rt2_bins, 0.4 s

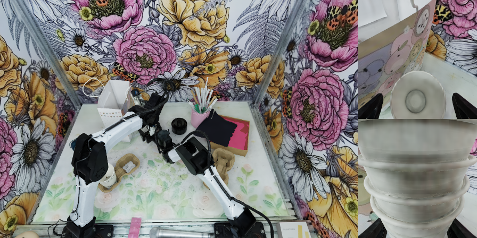R 519 121 65, 74 67 4, 67 -74 0, 76. L 513 128 206, 74 45 -50, 55 -84 6, 94. Camera -135 -59 896, 64 -1 -77, -2 -100 0

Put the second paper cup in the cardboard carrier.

0 128 128 128 128 128 128 55 128 129 128 128 128 128 0
